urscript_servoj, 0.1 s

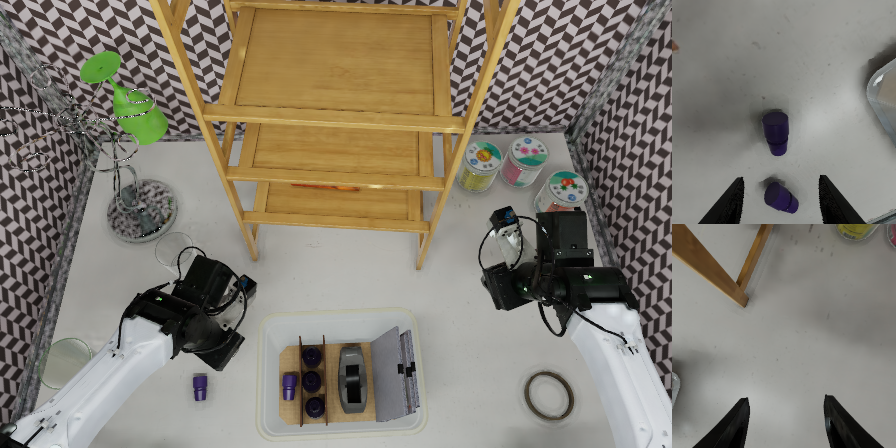R joints -1 77 63 -50 -8 -19, 319 -282 163, 43 14 -89, 34 -94 2, 56. L joints -23 81 53 -54 1 13, 237 202 77, 11 -8 -99, -59 -81 0, 53. Camera 15 -3 941, 47 0 -88, -2 -100 -1
servoj([-0.0104, 1.3395, 1.1066, -0.8770, -0.1461, -0.3281]) # right
rq_move(105) # right
servoj([-0.4029, 1.4219, 0.9301, -0.9358, 0.0186, 0.2243]) # left
rq_move(112) # left

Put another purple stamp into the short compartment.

rq_move(103) # right
servoj([-0.3868, 1.4158, 0.8968, -0.8673, 0.0238, 0.1944]) # left
rq_move(115) # left
